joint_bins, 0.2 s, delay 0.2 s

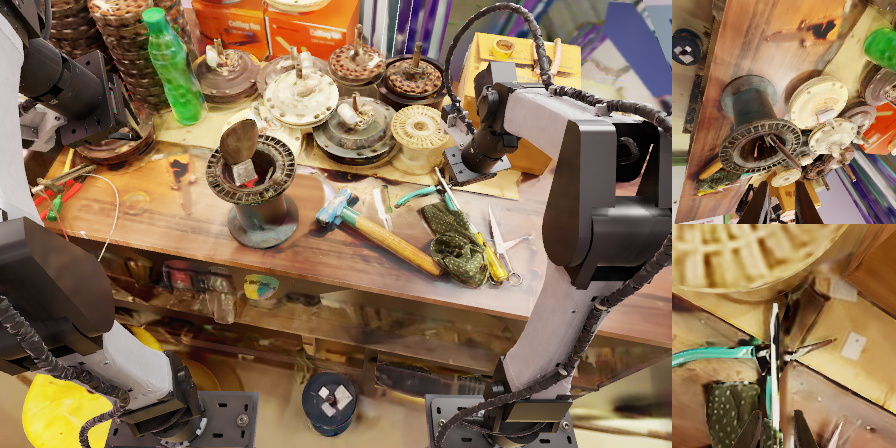R joints 1 109 79 -45 -5 -19, 410 -214 64, 26 8 -96, 34 -94 1, 22. L joints 19 90 105 -87 18 -89, 311 284 281, 38 -19 -91, 90 30 31, 18. Camera -102 11 686, 55 0 -84, 1 -100 1

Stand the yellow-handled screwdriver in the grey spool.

128 130 125 133 128 128 59 128 128 128 128 128 128 50
